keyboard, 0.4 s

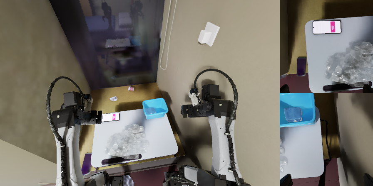R 281 552 351, -4 87 48, 100 0 7, 93. L -259 555 315, -1 87 49, 100 -2 6, 93. Camera 877, 0 75 67, 100 0 0

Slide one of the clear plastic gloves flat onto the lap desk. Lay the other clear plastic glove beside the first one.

R> a60 f38 k6 q8 l4 x18 L> d8 f76 s1 k11 e8 j3 x32
